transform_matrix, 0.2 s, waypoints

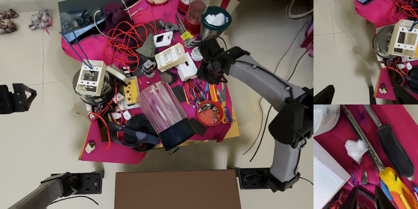R 445 -176 43, 23 -2 -97, -45 -89 -9, 28. L 276 442 315, 50 3 -86, 2 -100 -2, 92. Camera 113 63 730, 29 -2 -96, -3 -100 1
right matrix: 0.861 -0.452 0.233 0.445 -0.460 -0.888 -0.024 -0.176 0.217 -0.086 -0.972 0.043; gripper: 0.028
left matrix: 0.865 0.023 0.501 0.276 0.009 -1.000 0.029 0.442 0.501 -0.021 -0.865 0.315; gripper: 0.092

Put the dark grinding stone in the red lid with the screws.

right matrix: 0.881 -0.403 0.249 0.448 -0.413 -0.911 -0.012 -0.171 0.232 -0.092 -0.968 0.027; gripper: 0.027
